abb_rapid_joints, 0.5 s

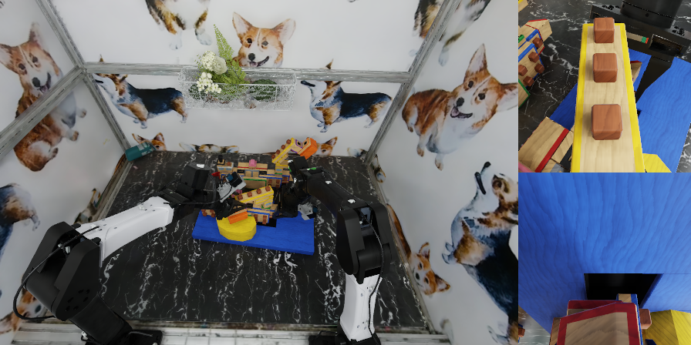R joints 14 117 91 -52 -28 114, 395 -117 80, 5 49 -87, -100 10 0, 43. L joints -27 99 68 -8 35 22, 370 2 170, 31 -79 -52, -92 -39 5, 31. Camera -49 -51 803, 65 0 -76, 2 -100 2
T_ROB_R: MoveAbsJ [13.7,116.5,90.8,-52.1,-27.5,114.1], vmax, fine, tool0;
T_ROB_R: g_MoveTo 43.0;
T_ROB_L: MoveAbsJ [-27.5,99.4,68.2,-8.3,34.5,22.0], vmax, fine, tool0;
T_ROB_L: g_MoveTo 31.4;

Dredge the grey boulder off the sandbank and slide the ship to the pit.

T_ROB_R: MoveAbsJ [14.4,116.4,89.7,-57.6,-30.2,112.3], vmax, fine, tool0;
T_ROB_R: g_MoveTo 0.0;
T_ROB_L: MoveAbsJ [-20.0,118.7,98.1,-40.6,53.8,55.5], vmax, fine, tool0;
T_ROB_L: g_MoveTo 0.0;
